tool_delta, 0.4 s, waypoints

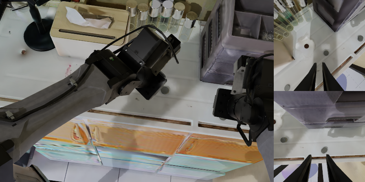R 266 620 243, 8 89 45, 99 0 -17, 39. L 77 614 309, 41 82 39, 68 1 -73, 16. Camera 706, 5 92 40, 100 -6 0

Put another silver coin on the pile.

R478523523499493504501 L498528525498494501499
